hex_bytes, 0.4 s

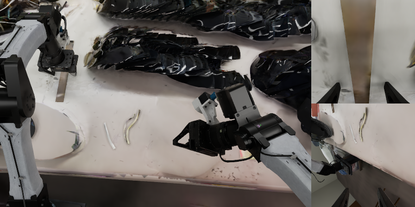R 71 708 190, -70 71 2, 71 70 -4, 46. L -307 845 473, 0 100 -3, 100 0 -5, 70. Camera 858, 0 92 39, 100 0 0

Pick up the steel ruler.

7FC80480280080080082A8087F97DB8117E77FCCC7
